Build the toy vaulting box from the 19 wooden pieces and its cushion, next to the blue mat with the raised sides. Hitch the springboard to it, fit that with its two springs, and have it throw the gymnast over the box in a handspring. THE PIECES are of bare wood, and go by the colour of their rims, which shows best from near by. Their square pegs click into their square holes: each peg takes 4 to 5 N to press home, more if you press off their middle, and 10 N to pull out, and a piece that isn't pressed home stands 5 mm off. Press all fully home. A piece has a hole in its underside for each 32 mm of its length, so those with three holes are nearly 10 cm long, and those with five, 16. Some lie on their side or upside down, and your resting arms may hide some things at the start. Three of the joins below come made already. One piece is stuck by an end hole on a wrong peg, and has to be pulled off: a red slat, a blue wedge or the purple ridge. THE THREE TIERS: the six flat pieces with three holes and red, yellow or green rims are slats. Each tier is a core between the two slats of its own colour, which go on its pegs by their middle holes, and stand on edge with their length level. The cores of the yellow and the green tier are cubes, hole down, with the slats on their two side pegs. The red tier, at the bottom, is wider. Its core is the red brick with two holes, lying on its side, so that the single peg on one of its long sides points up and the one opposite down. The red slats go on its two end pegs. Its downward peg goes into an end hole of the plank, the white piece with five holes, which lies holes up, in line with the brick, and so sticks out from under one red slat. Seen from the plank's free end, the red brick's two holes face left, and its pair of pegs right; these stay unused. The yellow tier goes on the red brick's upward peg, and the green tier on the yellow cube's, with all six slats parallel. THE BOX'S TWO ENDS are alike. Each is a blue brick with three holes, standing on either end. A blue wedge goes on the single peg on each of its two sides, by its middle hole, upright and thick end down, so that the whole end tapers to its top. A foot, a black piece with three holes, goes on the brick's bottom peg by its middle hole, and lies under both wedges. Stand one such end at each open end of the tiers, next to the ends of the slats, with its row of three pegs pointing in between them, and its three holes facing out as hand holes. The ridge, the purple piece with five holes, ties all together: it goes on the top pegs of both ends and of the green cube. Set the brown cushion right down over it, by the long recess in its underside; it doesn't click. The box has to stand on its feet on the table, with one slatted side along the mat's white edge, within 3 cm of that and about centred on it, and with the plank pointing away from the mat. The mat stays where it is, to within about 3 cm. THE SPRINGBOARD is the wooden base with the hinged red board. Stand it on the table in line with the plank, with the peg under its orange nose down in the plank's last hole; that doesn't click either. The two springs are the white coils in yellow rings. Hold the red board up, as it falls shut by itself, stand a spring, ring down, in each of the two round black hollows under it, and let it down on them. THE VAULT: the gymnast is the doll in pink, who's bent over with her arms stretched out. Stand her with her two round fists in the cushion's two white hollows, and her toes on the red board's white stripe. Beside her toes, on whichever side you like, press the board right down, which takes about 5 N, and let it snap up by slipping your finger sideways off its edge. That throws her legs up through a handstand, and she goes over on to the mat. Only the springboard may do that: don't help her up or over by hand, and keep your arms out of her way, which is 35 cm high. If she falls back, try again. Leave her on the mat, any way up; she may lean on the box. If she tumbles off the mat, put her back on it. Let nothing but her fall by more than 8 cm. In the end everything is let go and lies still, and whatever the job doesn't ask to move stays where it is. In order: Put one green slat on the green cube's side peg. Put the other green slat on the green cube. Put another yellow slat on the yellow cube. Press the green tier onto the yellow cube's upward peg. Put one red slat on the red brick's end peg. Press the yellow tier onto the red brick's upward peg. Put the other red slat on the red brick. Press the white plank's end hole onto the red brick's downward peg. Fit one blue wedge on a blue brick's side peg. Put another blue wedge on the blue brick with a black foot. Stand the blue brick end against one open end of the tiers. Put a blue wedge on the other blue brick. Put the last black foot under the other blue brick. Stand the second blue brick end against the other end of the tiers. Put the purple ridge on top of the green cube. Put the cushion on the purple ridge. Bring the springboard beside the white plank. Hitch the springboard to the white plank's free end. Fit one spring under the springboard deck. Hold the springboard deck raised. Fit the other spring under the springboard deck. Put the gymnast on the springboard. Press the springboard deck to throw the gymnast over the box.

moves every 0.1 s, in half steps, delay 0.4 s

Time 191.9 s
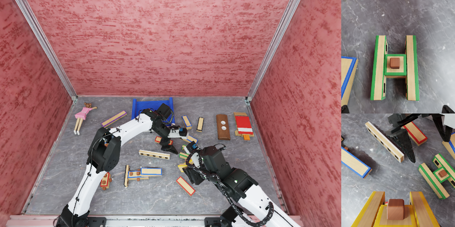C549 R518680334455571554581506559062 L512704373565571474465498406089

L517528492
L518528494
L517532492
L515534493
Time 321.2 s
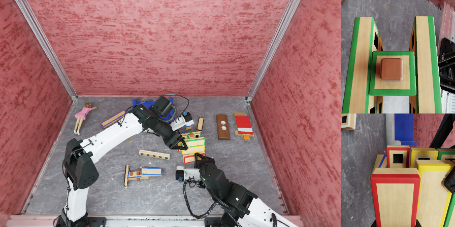C549 R527678342476542587500410543030 L514670355569571482523456414062

R498488498 L485514539511490507490
R498488498 L485514539511490507490
R498488498 L485514539511490507490
R498488498 L485514539511490507490
R498488498 L485514539511490509490
R498490500 L485516539511490509490
R498494504 L494504519504496504490
R499500508502500500490 L502494496498502498490
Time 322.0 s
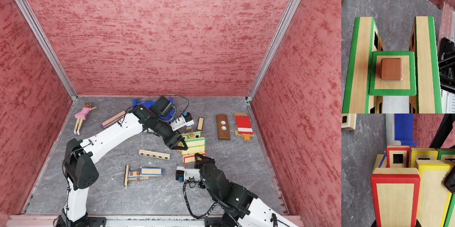C549 R527678341476542587500410543030 L514670355569570482523456413062

R501504508500500498490 L508484475493508493490
R501508508 L513478461489512491490
R501506508 L514474455487514489490
R503508508502498498490 L517468442485518487490
R503510508504498496490 L518462434481520486490
R503512506504498496490 L518458428479522484490
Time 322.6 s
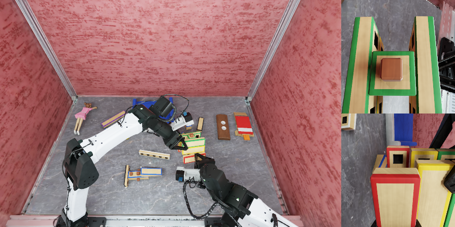C549 R527678341475542587500410543030 L514670355569570482523456413062

R504516506503498494490 L519456422476524482490
R505516508503498494490 L521452416476526482490
R505516508503498494490 L521452416476526480490
R503514506496500498490 L519452414474526482490
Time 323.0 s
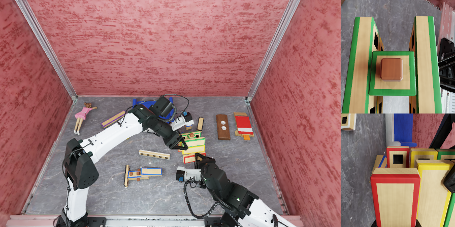C549 R528677341474541587500410543030 L514670355569570482523456413062

R501514506488502503490 L519454414474526482490
R500516504492508501490 L519454414474526482490
R498516502500512498490 L519454414474526482490
R500512502497510492490 L519454412474526482490
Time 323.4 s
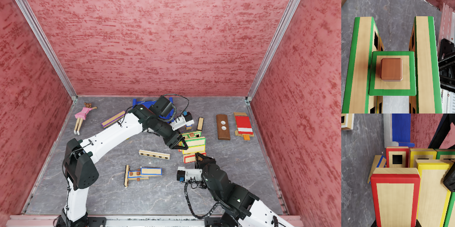C549 R528677342474540588500409541030 L514669355569570483522456413062

R505508508495506486490 L521452414476526480490
R507508507495502492490 L523450416476526480490
R506510505498500498490 L523450416476526480490
R506512505 L523450414476526480490
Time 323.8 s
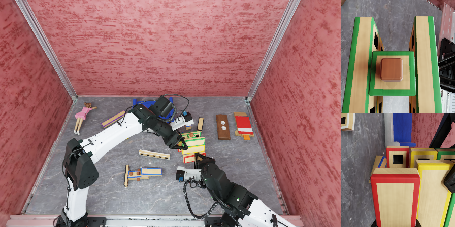C549 R527678341476541588500409542030 L514670355568571482523456413062

R504512506 L523450414476526480490
R504514506 L523452414476526480490
R504512506 L521452416476526480490
R504512506 L521452416476526482490
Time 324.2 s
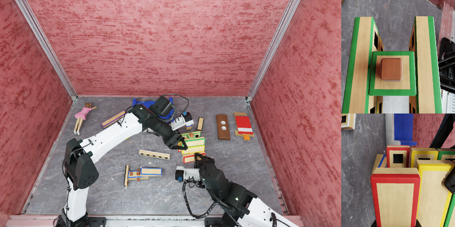C549 R527677342475542587500410543030 L514670355569570482523456413062

R504512506 L521452414476526480490
R504512506 L521452416476526480490
R504512506 L521452414476526482490
R503512506 L521452414474526482490
R502512504 L521452414474526482490
R502512504 L521452414474526482490
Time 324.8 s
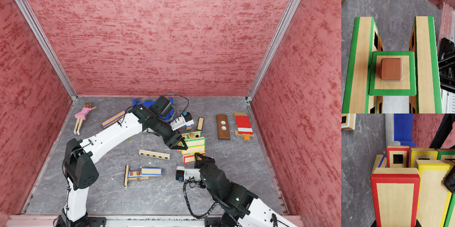C549 R527677342475542587500410543030 L514670355569570482523456413062

R502510504 L518460428479522484490
R502508504 L515468441483518487490
R500506502500502500490 L512472451485514489490
R500506502 L510476457487512491490
R500504502500500500527 L507484469491510493490
R498500502500500502527 L505490484494506497490
R498500502502500502524 L499494494498502498490
R496498500 L497496510502498498490
R496498500 L501496512
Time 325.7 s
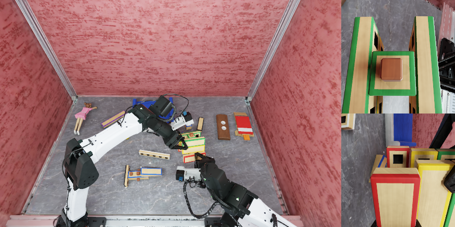C549 R527677342475542587500410543032 L514670355569570482523456413062

R496498500 L501494508
R497494492 L491494511502496500490
R499492484 L479494514502492502490
R504486474 L454494520503484506490
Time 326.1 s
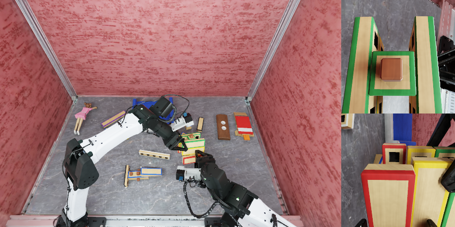C549 R528677342475541588500410543056 L514670354568571481523455413062

R511486465 L430492522503476508490
R511486469492504499500 L414492523503470512490
R508484479488506499500 L410492526503466512490
R505486486486506499500 L416496525503468512490
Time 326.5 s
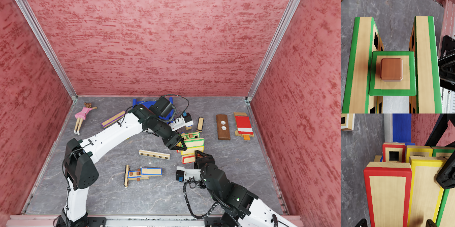C549 R527676340473540588499409541056 L511671355567573484526457414062

R488498499480504500500 L416506521501466514490
R473508508472500500500 L414512521501466516490
R459510514468498501500 L413516519501466516490
R453512518464496507500 L411516520501466516490
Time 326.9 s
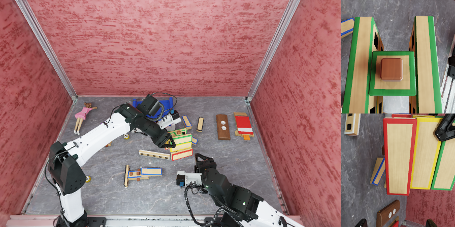C549 R527674336472542586500410544056 L497669358563577495541462417062

R449512518465494511500 L409516518501464516490
R449512518465494511500 L409516516501466516490
R445514519465494513500 L407518514501464516490
R444512521465494515500 L407518514501464516490
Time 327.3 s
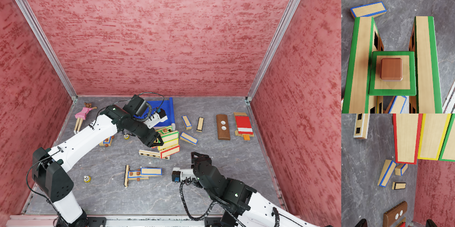C549 R522676339474554580497417555056 L483670361556582506556467424062

R446512521465496517500 L409522512499464516490
R446514523465498517500 L407522512499464516490
R446514521465498519500 L407524510499464516490
R448516521465498519500 L406524506499466516490
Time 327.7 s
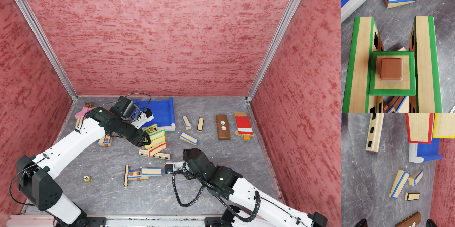C549 R515679344472566569498427569056 L469672362548586516570474433062

R448518521464500519485 L404524504498466518490
R448518521464500519485 L404522502498464518490
R448518521464502519491 L406524500498464518490
R446524521460502520500 L411524496498466518490
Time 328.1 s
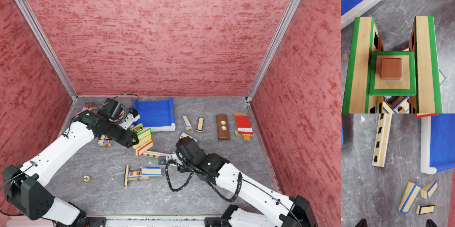C549 R508683349469575558502439579056 L454673363538589524581481445062

R440532523454504520500 L415524495495468516490
R438542523448506521500 L434520498495474514490
R439548519444506521500 L450520498495478510490
R447554513445508519500 L470518497497486508490
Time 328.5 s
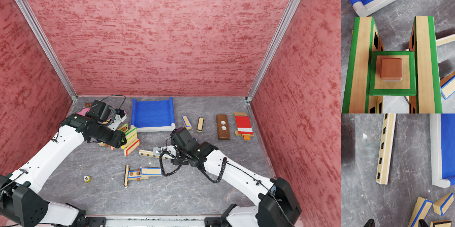C549 R501687354464581547507452588042 L440675362526592530590488458062

R454550506451506518500 L482516498496490504490
R462546499455506516500 L488514499496490502490
R473528490465504511500 L490514501496492502490
R479522490471504511500 L490514501496492502490
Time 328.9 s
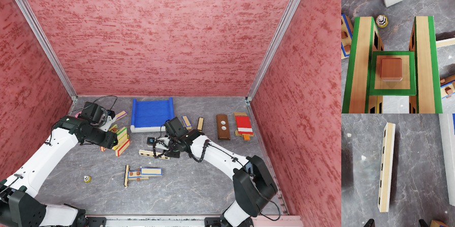C549 R492694362458586531514472595042 L433675362518593531594493466062

R485522487475502508500 L490514501496492502490
R487526489476502506500 L490514501496492502490
R487528493478502506500 L490514501496492502490
R485522493480502506500 L492512501498492502490
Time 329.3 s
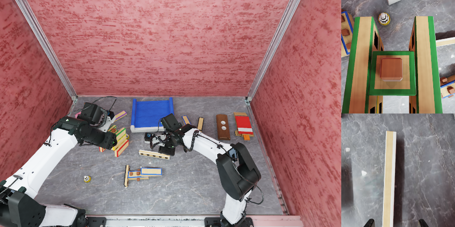C549 R488700364454587521517486597042 L432675362518593531594493466062

R486514495484502505500 L494510503
R488512495486502505500 L498506502
R490514495488500505500 L501500506
R489516493488500505500 L501500506
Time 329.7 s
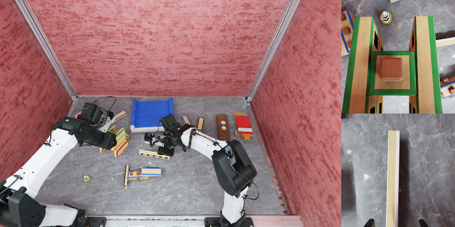C549 R487704364454587515519493598042 L431676361516594531595494469062

R491516493488500505500 L503500506
R493514491486500503500 L503500506
R495512488486500503500 L503500506
R497512486486500503500 L503500506
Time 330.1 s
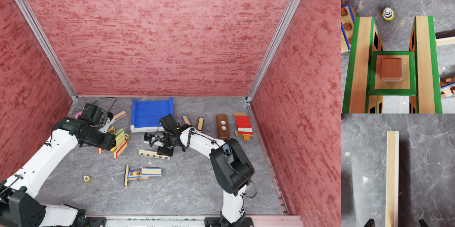C549 R486705365453587515519494598042 L431677361515594530595494470062

R497508486488500503500 L503500506
R497508486488500503500 L503500506
R497508486488500503500 L502500504
R497510486488500501500
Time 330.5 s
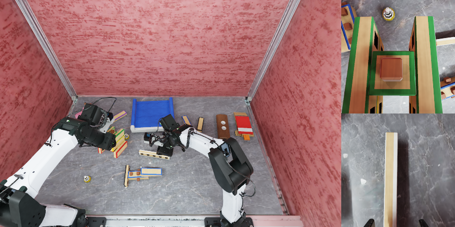C549 R486705365452587515519494598042 L431677361515594530595494470062

R497510484486500501500
R499510484486500501500
R499510484486500501500
R497510484486500501500
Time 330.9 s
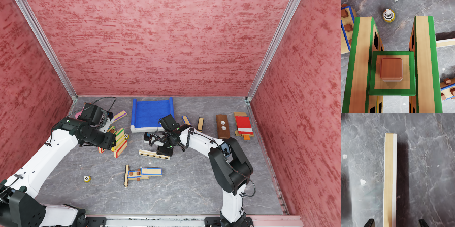C549 R486705365452586515519494598042 L431677362515594531595494470062

R499510484486500501500
R499510484486500501500
R499510484486500501500
R499510484486500501500
R497510484486500501500
R499508486488500501500
R499506490492500501500
R499500492494500501500
R499500494
R499500494
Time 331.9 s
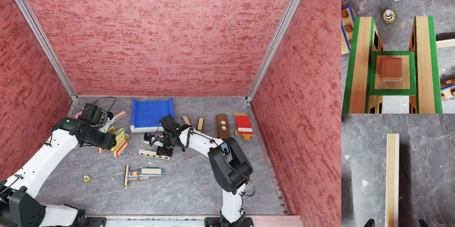C549 R485706365452587513519497598042 L431677362515594531595494470062

R501500494
R501500494
R501500494
R497508494
R494516495494500499500
R490522497
R488524497
R482524500
R476522504
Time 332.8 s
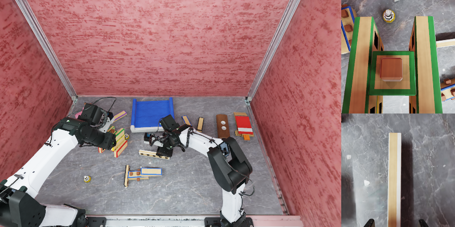C549 R485707364451587512520498598042 L431677362515594531595494470062

R474524504
R474526502
R476522502
R480516502
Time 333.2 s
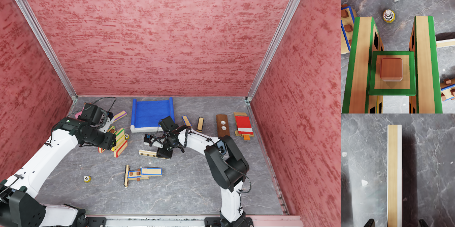C549 R485711365453587510521500598042 L431677362515594531595494470062

R482514502
R482514502
R482516502
R484516499
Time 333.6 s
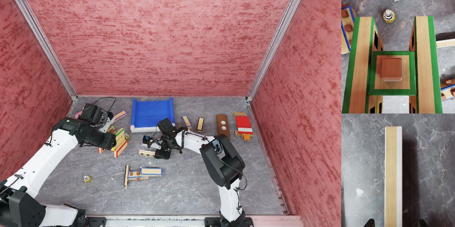C549 R483715365452587509521501598042 L431677362515594531595494470062

R486512501
R488506501
R490504501
R490504501
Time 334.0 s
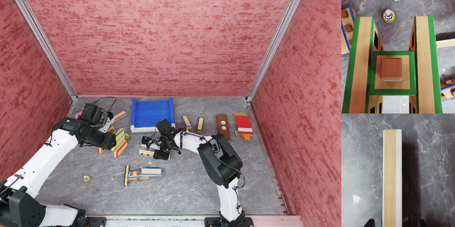C549 R481717365452587509521501598042 L431677362515594531595494470062

R490504501
R492504499
R492504499
R492502499
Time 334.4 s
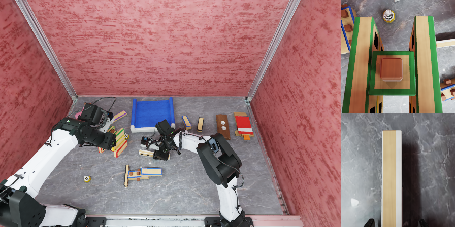C549 R481717365452587510521501598042 L431677362515594531595494470062

R492502499
R492502499
R492502499
R492502499
R494502501
R496502502
R498502504
R500500504
R500498504
R500498504
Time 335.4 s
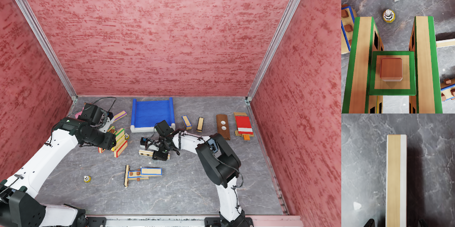C549 R480718365451587509520501598042 L431677362515594531595494470062

R500498504
R500498504
R500498504
R500498504
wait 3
R500500500500502500460
R500500500500502500460
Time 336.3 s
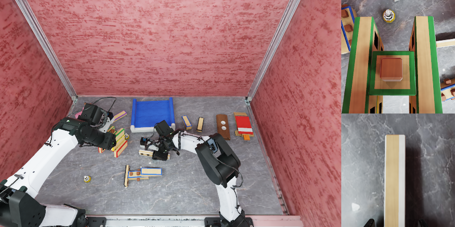C549 R480718365452587510520500598042 L431677362515594531595494470062

R500500500500500500481
R500500500500500500485
R500500500500500502485
R500500500500500502485
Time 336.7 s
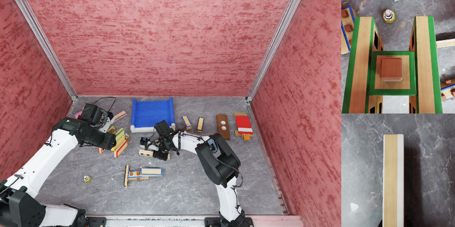C549 R480718365452587510521500598015 L431677362515594531595494470062

hold
hold
hold
hold
R502502496
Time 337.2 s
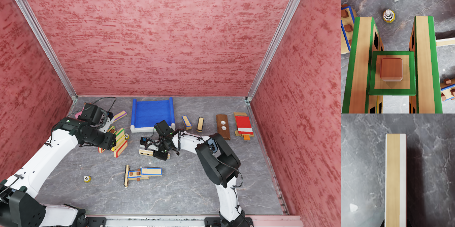C549 R480718365452587511521499598015 L431677362515594531595494470062

R502502496
R502502496
R502502496
R502502496
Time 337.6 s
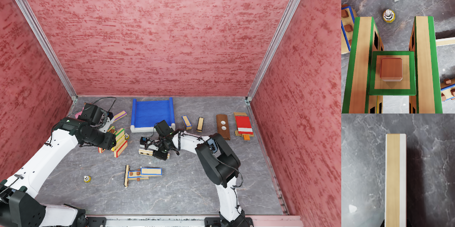C549 R479718366452587511521499598015 L431677362515594531595494470062

R504502496
R504502496
R502502496
R502502496
R504502496
R502502496
R502502496
R502502496
R502502496
R502502496
R502502496
R502502496
R502502496
R502502496
R502502496
R502502496
R502488496
R502474496
R504446498496500500490
R504418500
R513402507482504506490 L504502506502502496490
R523394510473508512490 L509504511505502494490
R537416511463514515490 L522506520513506487490
R546446502455516516490 L532508527518508480490
R543472490449514516490 L543502536528512472490
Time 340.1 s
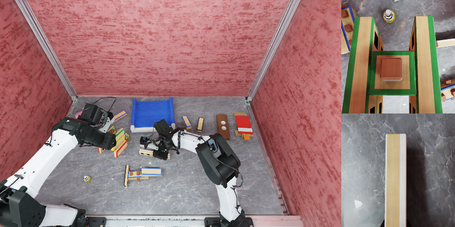C549 R480714365453588507521503598015 L431677362515594531595494470062

R537486489447514517490 L554492544537514465490
R531494491445514519490 L558480547545516460490
R531494491448516521490 L560470549549518458490
R529486491450516524490 L562460547553522457490
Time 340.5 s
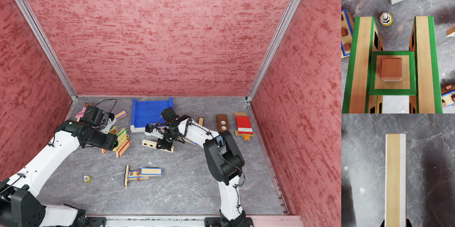C549 R486703370446584499529520594015 L433682364520592534594491469062

R528480494450518526490 L562452545555522459490
R524476496452520528490 L564446541557524459490
R524476496452520530490 L564438539559526461490
R524474496452522530490 L569432536561528461490
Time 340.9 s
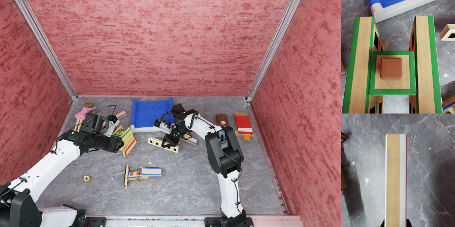C549 R492705372439578486535543583015 L439686367536582545590482461062

R522472500453522532490 L575424534561530463490
R522470502455524532490 L585418533563532462490
R522468504455524532490 L595416532565534462490
R518462504459522532490 L603424531559532465490
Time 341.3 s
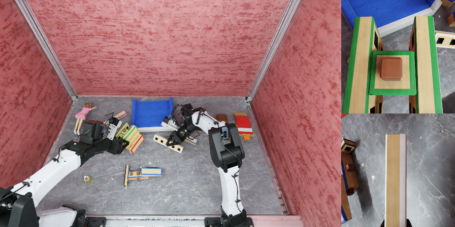C549 R498704374428567479538562568015 L446687370551566555584477451062

R514460503462520529490 L599432530551528467490
R508460501468518527490 L591430526548522470490
R504462500474514522490 L568428522542516474490
R500464498477510518490 L556434517536514477490
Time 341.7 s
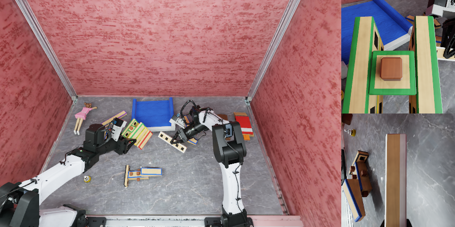C549 R503703376418553478537578551015 L457684373565547559574478436062

R497466494477508516490 L546440516532510479490
R497466494479508514490 L543448514527508482490
R498466496481508514490 L539452511525508484490
R500468496485508513490 L533450513525506484490
